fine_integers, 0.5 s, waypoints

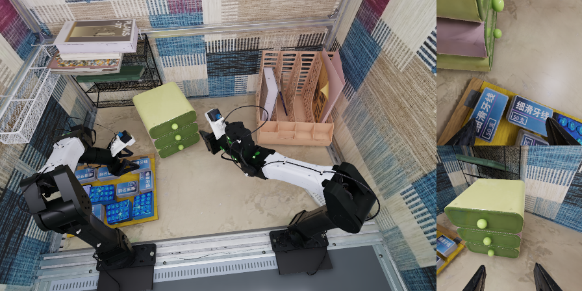R 351 -19 249, 80 54 -27, 56 -83 0, 50. L 319 280 140, 20 -66 -72, -89 -43 14, 73. Camera -150 -21 901, 55 -3 -84, -10 -100 -2
35110,-1859,24926,-21596,-6606,-16306,4955,31888,27976,13966,21751,-12796,7499,7304

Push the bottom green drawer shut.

35107,-1856,24925,-21594,-6595,-16318,4962,30784,23546,21453,26852,-5966,9998,7330
